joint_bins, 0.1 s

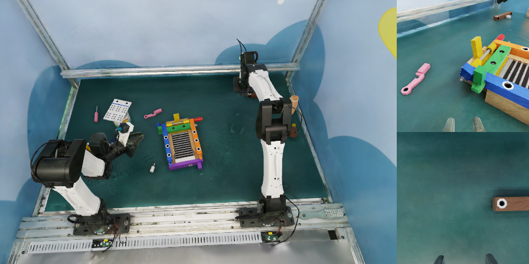R joints 4 134 121 -49 3 6, 567 -283 105, 46 -3 -89, -7 -100 0, 34. L joints -2 98 17 63 42 12, 338 181 94, 68 -69 -24, -71 -71 0, 16. Camera -196 -40 946, 54 -3 -84, -5 -100 0

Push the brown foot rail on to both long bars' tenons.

118 128 121 136 124 121 97 128 128 128 128 128 128 41
